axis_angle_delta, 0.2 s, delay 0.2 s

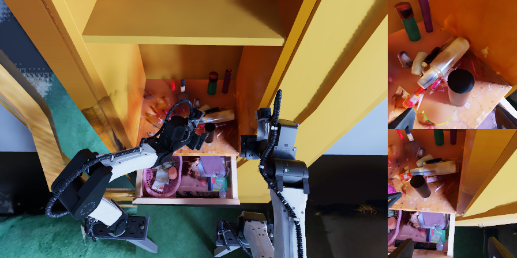R 245 -220 276, 74 10 -67, 13 -99 0, 75. L 350 -40 153, 70 -53 -48, -60 -80 0, 82. Camera -127 -37 895, 54 2 -84, 5 -100 2

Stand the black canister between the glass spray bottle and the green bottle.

right position: 0.0 0.0 0.0; rotation: -0.57 -0.82 0.04 0.1; gripper: 7.5
left position: 0.2 -1.1 -1.4; rotation: -0.12 -0.17 -0.98 1.8; gripper: 8.3
